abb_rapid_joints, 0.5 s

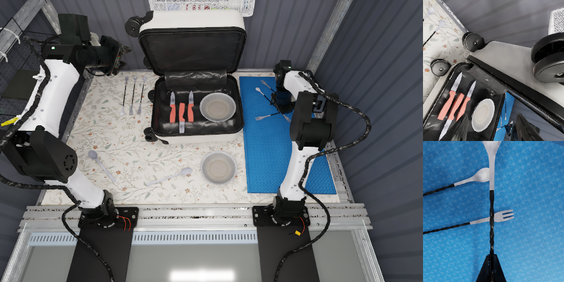R joints -2 117 93 -55 16 68, 427 -370 71, 15 -28 -95, -95 -31 -7, 4. L joints -2 94 100 -43 21 -58, 457 231 327, 73 -37 -57, 35 -51 79, 52. Camera -179 -47 827, 52 -1 -86, -1 -100 1
T_ROB_R: MoveAbsJ [-2.3,117.4,92.5,-55.4,15.8,68.4], vmax, fine, tool0;
T_ROB_R: g_MoveTo 3.5;
T_ROB_L: MoveAbsJ [-1.7,94.2,99.8,-43.2,20.5,-58.1], vmax, fine, tool0;
T_ROB_L: g_MoveTo 51.9;

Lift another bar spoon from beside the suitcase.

T_ROB_R: MoveAbsJ [-1.0,104.0,73.1,-52.1,18.4,77.8], vmax, fine, tool0;
T_ROB_R: g_MoveTo 0.0;
T_ROB_L: MoveAbsJ [-0.4,103.9,102.5,-51.6,15.8,-40.2], vmax, fine, tool0;
T_ROB_L: g_MoveTo 25.4;
